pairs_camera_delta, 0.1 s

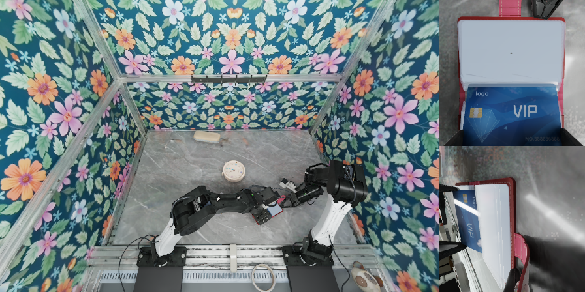R 323 303 907, -77 54 33, 55 29 79, 0. L 199 315 874, 36 43 83, 46 69 -56, 84. Camera 911, 0 -62 -78

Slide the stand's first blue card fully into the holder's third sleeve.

R: position x=+0 y=+0 z=+0 | L: position x=+4 y=-3 z=-2 rotation rx=+0.4 ry=+0.7 rz=-0.6 grip=-20
